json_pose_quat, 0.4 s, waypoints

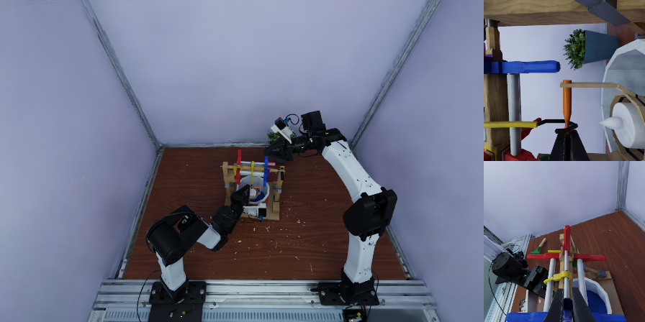R 400 -24 332, -2 95 -31, 94 -8 -32, 10. L 349 48 169, 89 -44 6, 6 -1 -100, 7. Camera -104 50 895, 64 3 -77, 1 -100 -3
{"right": {"position": [0.400, -0.024, 0.332], "rotation": [0.483, -0.657, -0.474, -0.332], "gripper": 0.010}, "left": {"position": [0.349, 0.048, 0.169], "rotation": [0.388, -0.358, 0.586, -0.615], "gripper": 0.007}}

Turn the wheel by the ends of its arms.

{"right": {"position": [0.400, -0.023, 0.332], "rotation": [0.487, -0.656, -0.473, -0.330], "gripper": 0.000}, "left": {"position": [0.342, 0.051, 0.160], "rotation": [0.386, -0.359, 0.585, -0.616], "gripper": 0.000}}
